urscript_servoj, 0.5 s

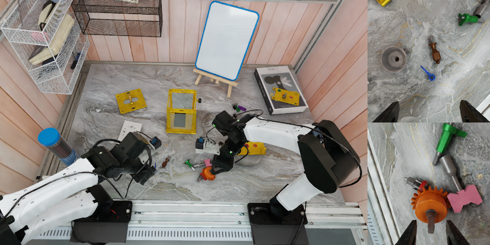R joints 38 91 49 -47 -26 -33, 152 -92 50, -27 35 -90, 89 -26 -37, 32. L joints -45 48 28 -44 0 1, 144 159 84, 32 -33 -89, -71 -70 0, 71. Camera -151 41 839, 54 -2 -84, 1 -100 2
servoj([0.6570, 1.5959, 0.8614, -0.8284, -0.4540, -0.5740]) # right
rq_move(167) # right
servoj([-0.7830, 0.8292, 0.4960, -0.7597, 0.0072, 0.0105]) # left
rq_move(59) # left

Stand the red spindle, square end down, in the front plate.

servoj([0.6659, 1.5974, 0.8575, -0.8044, -0.4531, -0.5531]) # right
rq_move(234) # right
rq_move(63) # left
